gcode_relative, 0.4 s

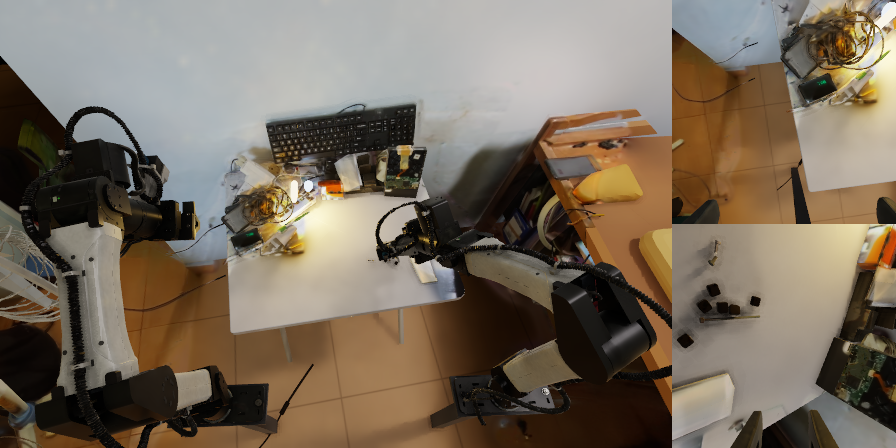R 361 -145 92, 63 22 -75, 71 24 66, 29. L 275 355 301, 47 -1 -88, 1 -100 2, 94. Camera -106 37 848, 56 0 -83, -3 -100 -2

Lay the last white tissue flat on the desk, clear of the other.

T1 G91 G1 X41.0 Y23.9 Z-1.6 A1.8 B-4.9 C1.8 S29.5
